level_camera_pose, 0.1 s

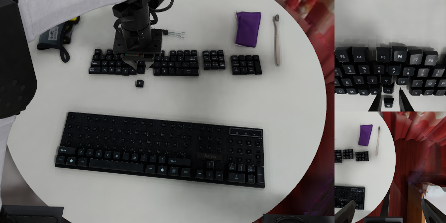R 349 240 243, -1 89 46, 100 3 -4, 92. L -71 507 358, -1 100 -1, 100 1 -4, 23. Camera 535, -2 91 42, 100 2 0
R587560311499589546600503496092 L482627340499600499600501496023

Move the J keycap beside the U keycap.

L482627339499600499600501496024
